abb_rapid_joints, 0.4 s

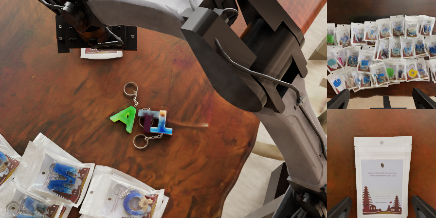R joints -2 127 97 -46 13 51, 473 -282 21, 21 -22 -95, -81 -58 -5, 92. L joints 13 77 99 -84 8 11, 279 273 305, 46 -2 -89, 0 -100 2, 92. Camera 155 -11 758, 18 -28 -94, -85 -53 0
T_ROB_R: MoveAbsJ [-2.2,126.8,96.8,-46.0,12.8,50.9], vmax, fine, tool0;
T_ROB_R: g_MoveTo 92.0;
T_ROB_L: MoveAbsJ [13.2,77.5,99.4,-84.4,7.7,10.6], vmax, fine, tool0;
T_ROB_L: g_MoveTo 92.0;

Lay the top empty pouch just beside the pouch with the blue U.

T_ROB_R: MoveAbsJ [-2.1,127.4,97.2,-46.5,12.8,51.0], vmax, fine, tool0;
T_ROB_R: g_MoveTo 68.2;
